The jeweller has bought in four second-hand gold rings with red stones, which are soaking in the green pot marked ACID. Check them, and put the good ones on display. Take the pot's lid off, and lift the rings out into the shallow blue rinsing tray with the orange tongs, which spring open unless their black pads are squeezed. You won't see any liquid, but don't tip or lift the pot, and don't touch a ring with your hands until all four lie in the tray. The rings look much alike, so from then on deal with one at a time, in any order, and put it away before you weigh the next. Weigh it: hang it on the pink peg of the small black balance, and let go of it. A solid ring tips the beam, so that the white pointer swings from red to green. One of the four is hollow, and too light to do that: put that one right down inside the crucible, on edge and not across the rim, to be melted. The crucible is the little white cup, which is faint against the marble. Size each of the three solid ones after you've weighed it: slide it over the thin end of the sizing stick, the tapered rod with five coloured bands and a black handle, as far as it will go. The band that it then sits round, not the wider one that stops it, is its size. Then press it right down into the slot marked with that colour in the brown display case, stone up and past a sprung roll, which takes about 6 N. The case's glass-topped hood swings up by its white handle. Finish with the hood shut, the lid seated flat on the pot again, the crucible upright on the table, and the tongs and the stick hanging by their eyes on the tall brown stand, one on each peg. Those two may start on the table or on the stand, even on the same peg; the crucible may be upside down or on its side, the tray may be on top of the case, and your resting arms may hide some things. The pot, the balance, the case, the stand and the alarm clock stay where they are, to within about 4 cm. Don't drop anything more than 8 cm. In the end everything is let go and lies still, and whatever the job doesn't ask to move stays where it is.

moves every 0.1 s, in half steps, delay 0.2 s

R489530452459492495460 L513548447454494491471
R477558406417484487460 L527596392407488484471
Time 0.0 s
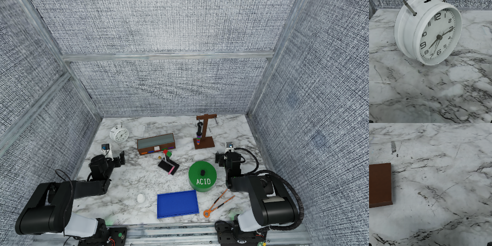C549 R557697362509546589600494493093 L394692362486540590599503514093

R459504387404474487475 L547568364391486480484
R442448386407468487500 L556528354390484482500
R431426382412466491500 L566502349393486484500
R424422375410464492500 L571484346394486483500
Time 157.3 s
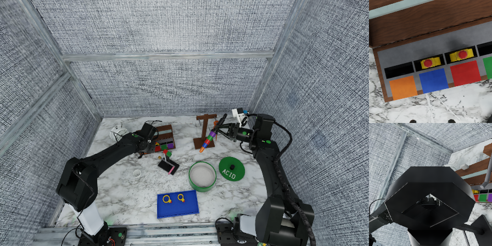C549 R531633357411513544530588536020 L443689365493590544599511494026

L544452376476600521500
L547460379478598521500
L549474383480596525500
L548484387480594528500
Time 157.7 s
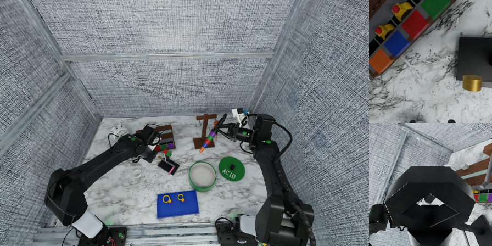C549 R531633357411513544530588536020 L451681348501594534583518447026

L545496393481590534500
L543500399481586536500
L542512403481584542500
L539528406478580548500
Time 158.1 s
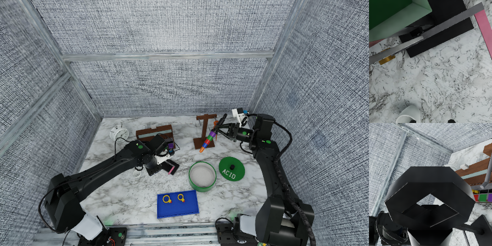C549 R531633357411513544530588536020 L460681331501597523546520414026

L535544405479580554500
L533546406480580555500
L532546408483580552500
L533544409486578552500
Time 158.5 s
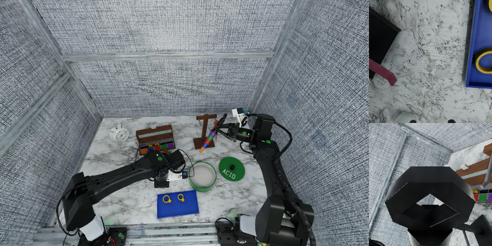C549 R531633357411513544530588536020 L469688316488598516501517401026

L530540419488564543500
L529536429492550536500
L509516457494528524500
L495500482498514517500
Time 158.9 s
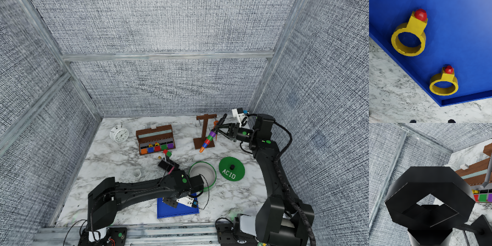C549 R531633357411513544530588536020 L478697301474595518460506409026

L481488497498504511500
L480486501499500510500
L482488500499500510500
L482488500499500510500
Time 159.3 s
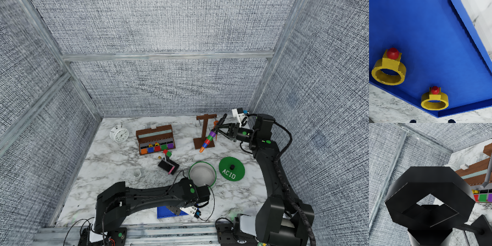C549 R531633357411513544530588536020 L481700297471594520451504413026

L483490498498500509500
L486492498497500506500
L490496499
L494498500
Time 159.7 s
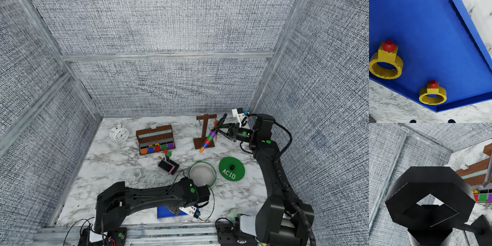C549 R531633357411513544530588536020 L480699297469593520451502413026

hold
hold
hold
hold
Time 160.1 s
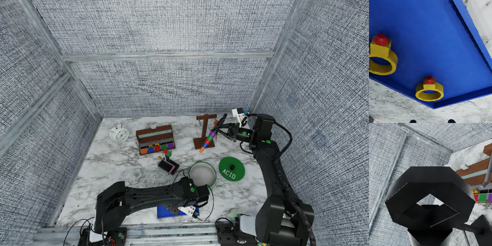C549 R531633357411513544530588536020 L478698297467592519451501413026

L506518505501500496500
L509534511502500491500
L502548513503498494500
L494556513
L495550509
L497546506501498499500
L497542503501500501500
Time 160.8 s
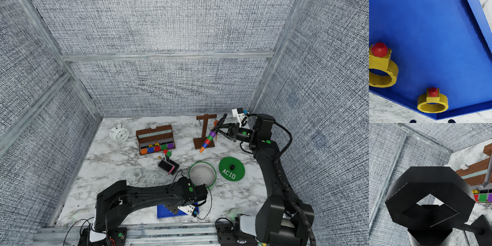C549 R531633357411513544530588536020 L478703298468593519452502412026

L494540500500500503500
L492534500
L494526500
L497518500
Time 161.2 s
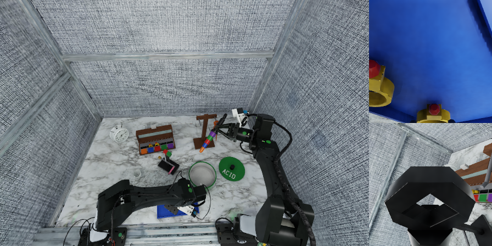C549 R531633357411513544530588536020 L477707298468593519452502412026

L497516500
L496516499
L496516499
L496516499
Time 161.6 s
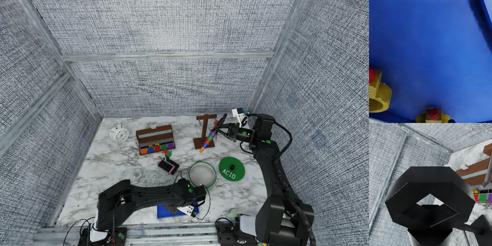C549 R531633357411513544530588536020 L477708299468593519452502412026

L497510500
L500504500
hold
hold
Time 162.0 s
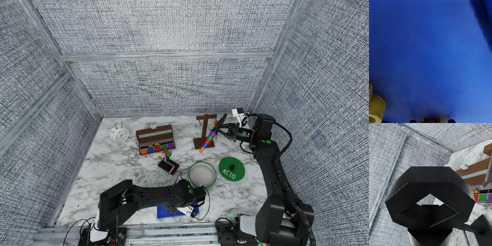C549 R531633357411513544530588536020 L476710299467593519452501412026

hold
L499500499500500500474
L499500499500500500474
L499498499500500500489
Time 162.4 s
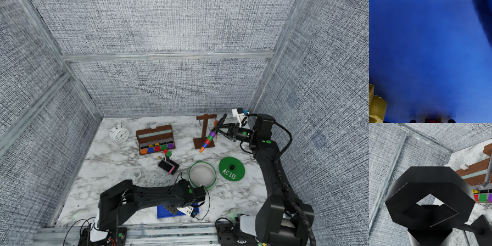C549 R531633357411513544530588536020 L477710299467593519452501412019

L499500499500500500489
L500498500500500500489
L499500499
hold
L497464500501496501490
L496428502504492501490
L514408515520476475490
L536396532538462446490
L536404541551450422490
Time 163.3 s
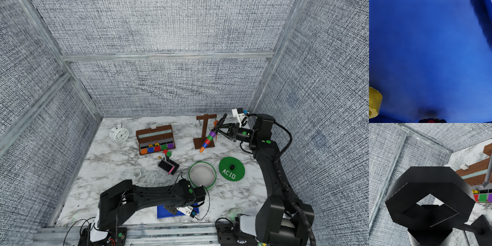C549 R531633357411513544530588536020 L476708299466592519453501412012

L534422546556442411490
L527440548552438407490
L532444551550438402490
L535440553545438396490
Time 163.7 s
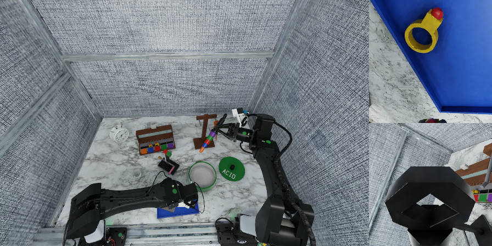C549 R531633357411513544530588536020 L476696302488593534477531408012

L538432556544440391490
L538424556538440386490
L537418558535440383490
L536412556529442378490
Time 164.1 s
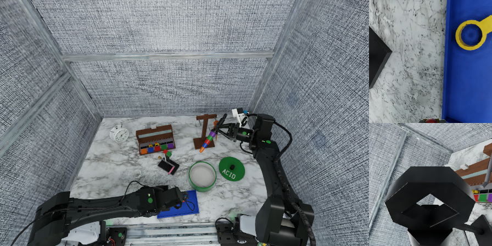C549 R531633357411513544530588536020 L473694306512585551517549414012

L533406554526444375490
L531402552522450371490
L528394549519452369490
L524398545516462375490
